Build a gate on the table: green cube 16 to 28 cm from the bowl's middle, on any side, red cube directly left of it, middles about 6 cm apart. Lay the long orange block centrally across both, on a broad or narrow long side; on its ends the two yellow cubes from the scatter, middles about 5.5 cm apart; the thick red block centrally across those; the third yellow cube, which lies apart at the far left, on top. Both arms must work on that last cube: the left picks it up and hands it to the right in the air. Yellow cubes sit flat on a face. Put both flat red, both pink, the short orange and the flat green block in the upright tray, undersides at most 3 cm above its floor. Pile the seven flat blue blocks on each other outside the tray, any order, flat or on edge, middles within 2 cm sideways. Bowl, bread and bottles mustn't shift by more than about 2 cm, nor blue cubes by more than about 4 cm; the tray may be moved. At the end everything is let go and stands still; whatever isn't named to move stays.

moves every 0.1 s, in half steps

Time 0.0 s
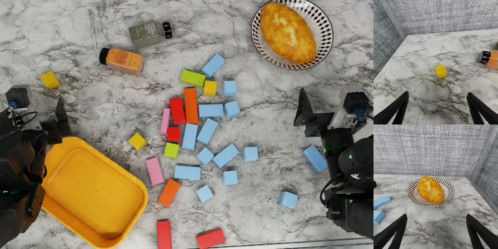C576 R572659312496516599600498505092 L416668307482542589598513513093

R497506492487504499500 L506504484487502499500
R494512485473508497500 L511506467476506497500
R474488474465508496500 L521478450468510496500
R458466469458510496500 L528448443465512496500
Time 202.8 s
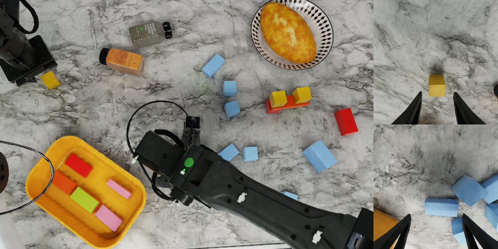C576 R497680270494599512599508489079 L413677328502600506586496551049

R515542507500504486500
R512534506502502489500
R510526507503502490500
R510522507504502492500
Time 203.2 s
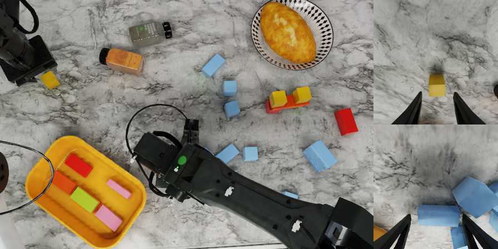C576 R498686269499600509599503489079 L413677328502600506586496551049

R509522506503502490500
R510520507504502492500
R510518507504502492500
R510520507504502492500
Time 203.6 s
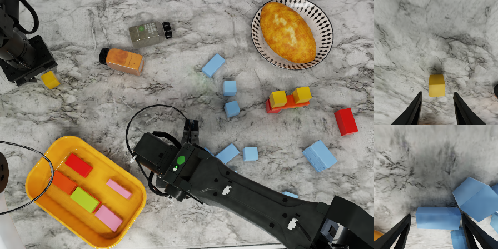C576 R498687269499600509599501489079 L413677328502600506586496551049

R512520506504502492488
R512520506504502492488
R509518506503502493493
R508518504503502493500
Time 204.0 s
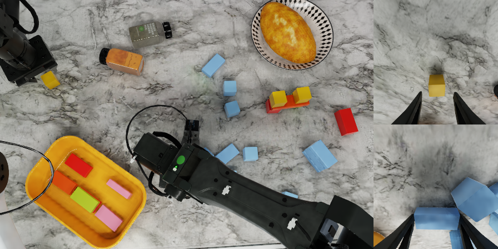C576 R499687269500600509599501489068 L413677328502600506586496551049

R508518504503502493500
R508518504503502493500
R506518505503502493460
R506518505503502493460
R508518504503502493460
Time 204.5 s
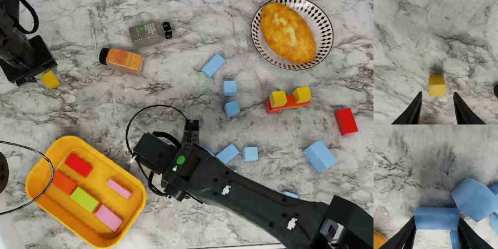C576 R499687269500600509599501489058 L413677328502600506586496551049

R508518504503502493460
R506518505503502493460
R505510506504502495490
R503502508506502498490
R505492506507502500490
R505480506507502500490
R510446503507502503490
R514412502508502504490
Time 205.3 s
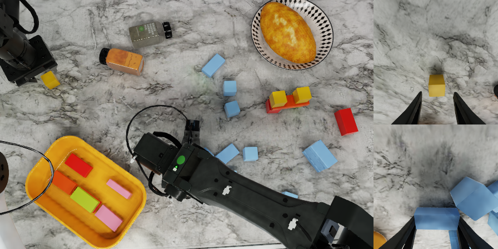C576 R499687269501600509599500489058 L413677328502600506586496551049

R526376506509502506490
R535356514510502507490
R551380523513514508490
R565416522513526505490
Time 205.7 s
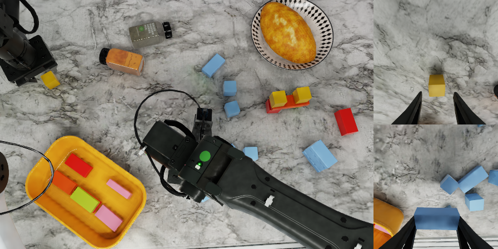C576 R502669271495599513599506487058 L413677328502600506586496551049

R583454517511534502490
R597476512509538499490
R591484511508536497490
R589482515509536499490
